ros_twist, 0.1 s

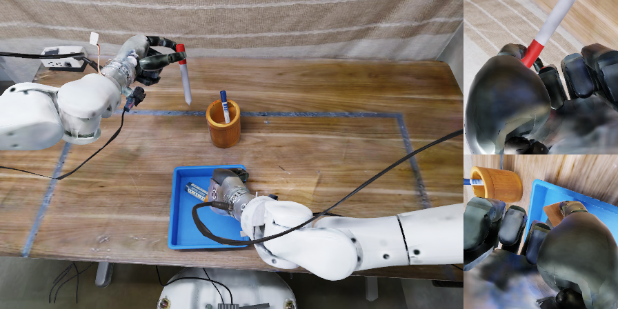R 432 -71 94, 43 -29 -86, -54 -84 2, 15, tips -6 -147 241, -8 -170 242, 5 -143 145, 30 -140 147, 46 -147 132. L 697 48 304, 36 -82 -45, 79 52 -33, 17, tips -43 152 231, -43 178 230, -22 150 141, 1 149 140, 15 160 128. Camera 159 -76 769, 50 2 -87, 0 -100 -3

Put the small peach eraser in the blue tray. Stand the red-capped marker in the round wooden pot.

right_twist: {linear: {x: -0.109, y: 0.112, z: -0.021}, angular: {x: 0.06, y: 0.01, z: 0.36}}
right_gripper: {position: 0.000}
right_thumb: {thumb_x: 0.000, thumb_y: 0.000, thumb_z: 0.000}
right_index: {index_x: 0.000, index_y: 0.000, index_z: 0.000}
right_middle: {middle_x: 0.000, middle_y: 0.000, middle_z: 0.000}
right_ring: {ring_x: 0.000, ring_y: 0.000, ring_z: 0.000}
right_little: {little_x: 0.000, little_y: 0.000, little_z: 0.000}
left_twist: {linear: {x: 0.022, y: -0.131, z: -0.023}, angular: {x: -0.17, y: -1.31, z: -0.08}}
left_gripper: {position: 0.000}
left_thumb: {thumb_x: 0.000, thumb_y: 0.000, thumb_z: 0.000}
left_index: {index_x: 0.000, index_y: 0.000, index_z: 0.000}
left_middle: {middle_x: 0.000, middle_y: 0.000, middle_z: 0.000}
left_ring: {ring_x: 0.000, ring_y: 0.000, ring_z: 0.000}
left_little: {little_x: 0.000, little_y: 0.000, little_z: 0.000}
